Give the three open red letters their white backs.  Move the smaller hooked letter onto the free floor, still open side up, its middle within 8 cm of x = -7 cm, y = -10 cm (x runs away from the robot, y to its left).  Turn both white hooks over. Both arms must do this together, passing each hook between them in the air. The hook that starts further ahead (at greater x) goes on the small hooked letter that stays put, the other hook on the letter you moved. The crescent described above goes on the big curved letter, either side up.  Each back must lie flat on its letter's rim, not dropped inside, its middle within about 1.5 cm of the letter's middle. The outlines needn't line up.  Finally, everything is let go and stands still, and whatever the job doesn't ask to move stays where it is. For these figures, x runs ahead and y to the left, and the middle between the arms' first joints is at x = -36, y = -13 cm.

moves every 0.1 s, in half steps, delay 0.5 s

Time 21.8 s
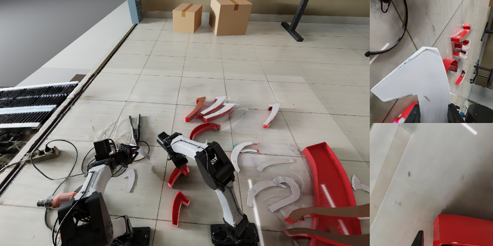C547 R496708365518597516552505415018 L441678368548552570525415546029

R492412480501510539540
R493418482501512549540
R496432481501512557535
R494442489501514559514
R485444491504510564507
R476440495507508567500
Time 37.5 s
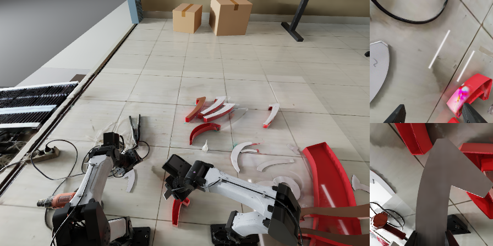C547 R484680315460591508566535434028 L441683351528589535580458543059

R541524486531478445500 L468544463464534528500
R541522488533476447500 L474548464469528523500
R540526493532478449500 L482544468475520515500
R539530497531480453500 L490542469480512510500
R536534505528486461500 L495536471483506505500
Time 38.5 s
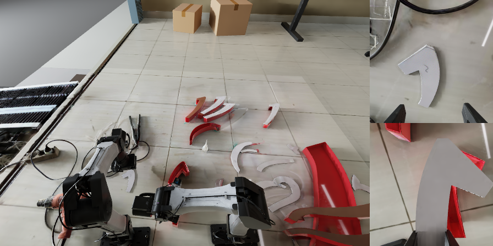C547 R484691302501596528594508466028 L430693348501600508599498515059

R537530511510500480500 L501522472482500499500
R535530511508500479500 L502522470482500499500
R535526511508500481500 L502522470482500499500
R535524511508500481500 L502520470484500499500
R537522511508500481500 L502520470484500499500
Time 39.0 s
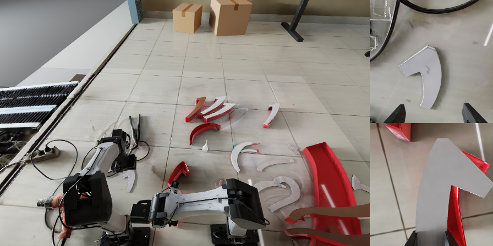C547 R484694302504594533595506470028 L430694348500600508599499514059

R535518511508500481500 L504520470484500499500
R535516511508500479500 L502520470484500499500
R537514511508500479500 L502520470484500499500
R537512511508500479500 L502520470484500499500
R537512511508500479500 L502520470484500499500
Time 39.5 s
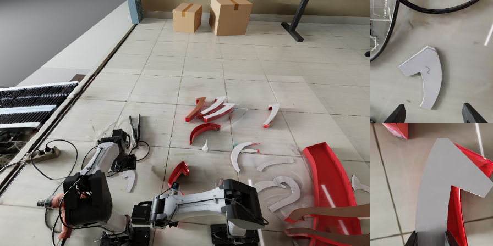C547 R485697302504594533595506470028 L430694348500600507599499514059

R537510511508500479500 L502520470484500499500
R537512511508500479500 L503518474484500499500
R537512511508500479500 L502512478488500500500
R537510511508500479500 L501506486492500500500
R537510511508500479500 L500502490
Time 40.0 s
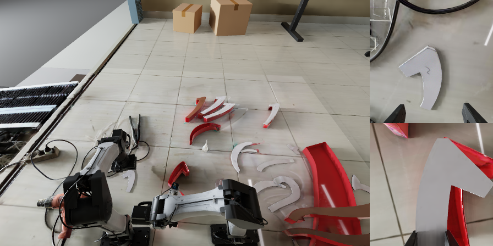C547 R484698302504594533595507470028 L430694348500600507599499514059

R539510512508500479500 L500500490
R537510511508500479500 L502500492
R537510511508500479500 L502500492
R537510511508500479500 L502500492
R537510511508500479500 L502500492
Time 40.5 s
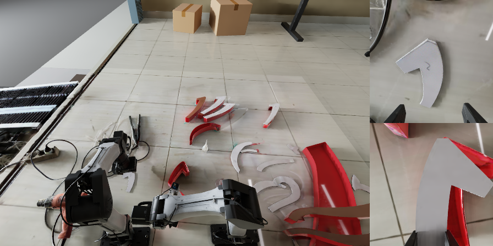C547 R484698302504594533595507470028 L430696346500600502599499514059

R537510511508500479500 L501500494
R537510509508500481500 L501500494
R531506506505500485500 L501500494
R522502502504500491500 L501500494
R514500501501500494500 L501500494
R512500500 L501500494
R512500500 L501500496
R512500500
R510500500
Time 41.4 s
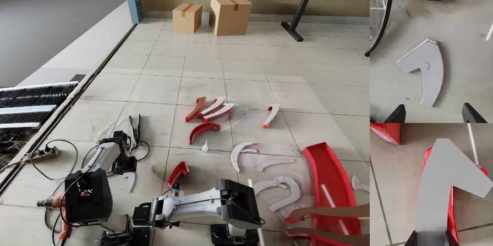C547 R487699304510593536595502470028 L430697346500600502599499514059

R510500500
R506500501
R506500501
R504500501
R504500501
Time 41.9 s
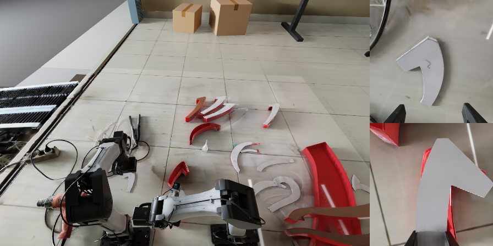C547 R488699304511593536595501470028 L430697345500600501599500514059

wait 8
R500500500500500500514
R500500500500500500512
R500500500500500500507
hold
hold
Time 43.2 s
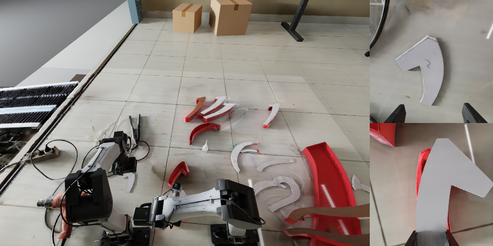C547 R489699304512592536595499470028 L430697345500600501599500514059

hold
R500492500 L500504500
R500486500 L500508500
R501474506495506507500 L500520498
R498462510491512515500 L501534496
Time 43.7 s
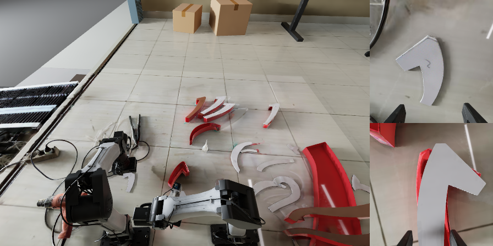C547 R489699304512592536595499470040 L430697345500600501599500514059

R495456515485520526531 L502550492
R492454519477526534531 L501558494
R490460518472530541517 L500558500
R489468516469530543500 L499554506
R488474512470528547500 L498548508
R484478511472526548500 L498542508
R481476513474524552500 L499534506
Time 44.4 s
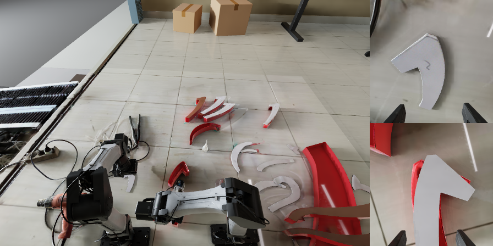C547 R491696306511594533593501464061 L430701344500600499599500514059

R474472517475524556500 L499528506
R474470519478522559500 L499520504
R469466523482520562500 L500516502
R469462525486518564500 L500512500
R466458528489516565500 L501512496
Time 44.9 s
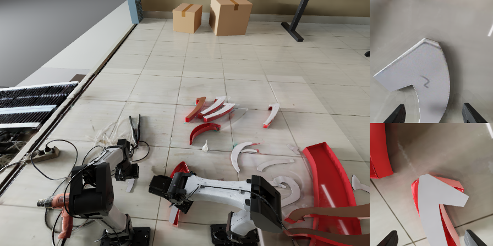C547 R494691312496598519581514443070 L430710343500600498599500514059

R466454530493512568500 L500512498
R463452534497510569500 L501512496
R464448538503508570500 L501512496
R464442540508504573500 L501512496
R463436544514500574500 L501512496
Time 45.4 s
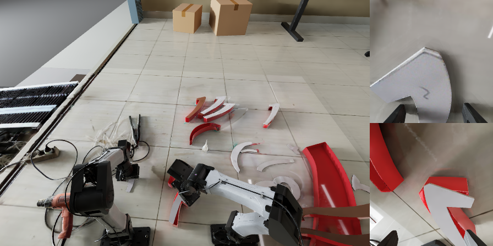C547 R497689317472595511562527426070 L430712344500600500599500514059

R465430546520498573500 L501512496
R464424550527492572500 L501512496
R466420550533490572500 L501512496
R469414553541486571500 L501512496
R471410554548482568500 L501512496
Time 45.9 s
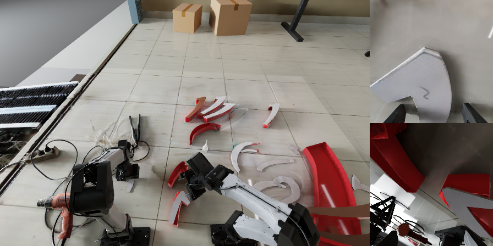C547 R498686324445582515539540417070 L430712344500600500599500513059

R475402554555476566500 L501512496500500500495
R478398553559472562500 L501512496500500500495
R480400551564466557500 L501512496500500500492
R483400546567464552500 L501512496500500500492
R483408527559468540500 L499512494500500500492
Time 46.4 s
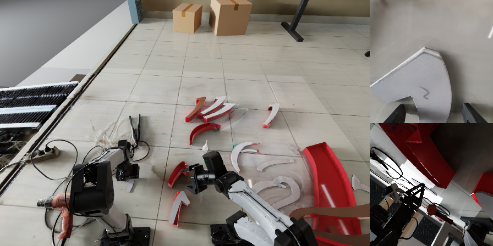C547 R499683333423559524517555418070 L430712344500600500599500513059

R486408520561466534500 L499510494498500500492
R491414515559466530500 L499510494498500500492
R497424518556468525500 L500512492498500500492
R496430509551474520500 L500512492496500499492
R493424507551474518500 L500512490496500499492
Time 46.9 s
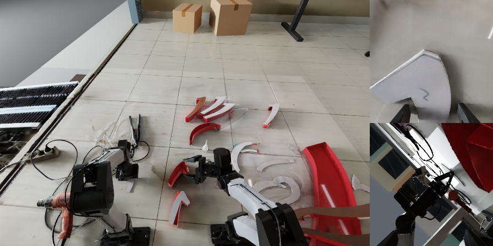C547 R499677344409531528503572430070 L430712345500600501599500513048

R494424509552476516500 L500510490496500499492
R498430512550476516500 L500510490496500499492
R500434512548478515500 L500510490496500499492
R499438506544480513500 L500512490496500499495
R497440504540480512500 L500512490496500499506
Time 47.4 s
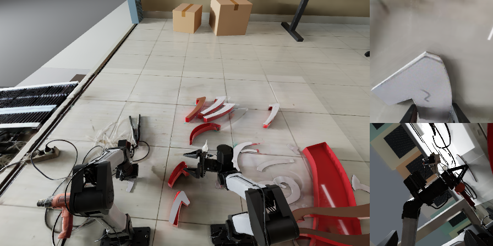C547 R498673348404516522500581442070 L430712345500600502599500513035

R499442504541480510500 L500512490
R500448502535484509500 L500512490
R500454500531486508500 L500512490
R499456496527488505500 L500512490
R499460496526488505500 L500510490
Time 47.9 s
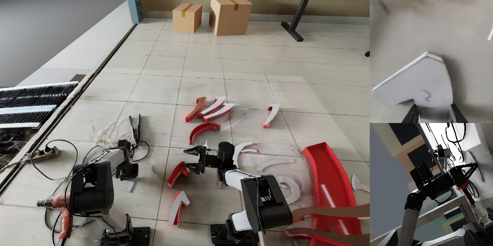C547 R498669351402508517499588452070 L430712345500600502599500513033

R499462496526490505500 L500510490
R499464496524490505500 L500510490
R498464498524490505500 L500510490
R499464496524490505500 L500512490
R499464496524490505500 L500510490
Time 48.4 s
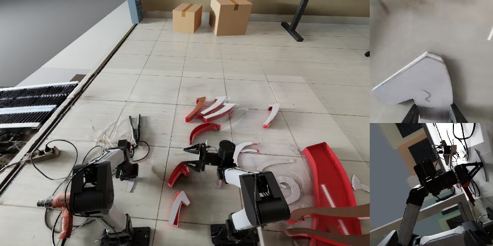C547 R498667352401505514498590457070 L430712345500600502599500513033

R498464498524490505500 L500510490
R498464498524490505500 L500510490
R498464498524490505500 L500510490
R498464498524490505500 L500512490
R498464498524490505500 L500510490
R500468498522492504500 L500510490
R500478498516496503500 L500510490
R500488498510498502500 L500510490
R500494498506500501500 L500512490
R500494498 L500510490
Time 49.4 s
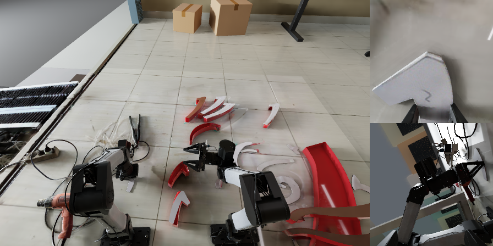C547 R498665352401504512498591459070 L430712345500600502599500513033

R500496500 L500510490
L500512490
L500512490
L500512490
L500510490
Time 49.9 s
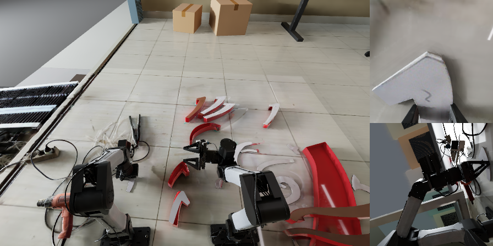C547 R498662352400502510498594465070 L430712345500600502599500513033

L500504490
L500496492
L500472492
L499446494
L502416498498498498500
L503392507505496497500
L503404505507496497500
L513416498510488492500
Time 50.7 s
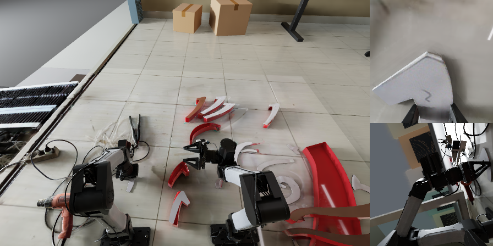C547 R498662352400501510498594466070 L430712345500600502599500513033

L522430492511480486500
L535438497519472477500
L541440508528466473500
L546446513531462467500
L551456512530460463500
